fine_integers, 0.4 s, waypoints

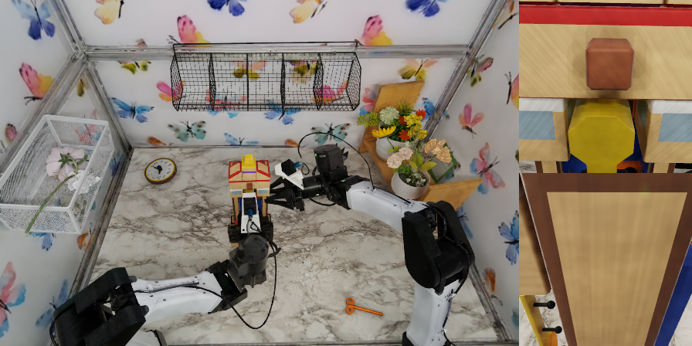R 374 35 195, -4 96 -26, 100 4 -1, 31. L 316 84 243, 100 5 0, 5 -100 2, 11. Camera -120 62 867, 65 0 -76, -1 -100 0
37447,3501,19459,-13685,-14177,-10408,3106,31628,8383,24275,-22011,-724,-22052,1135

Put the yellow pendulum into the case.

37478,3482,19482,-13629,-14218,-10324,1517,31718,8289,23949,-22013,-502,-21936,0
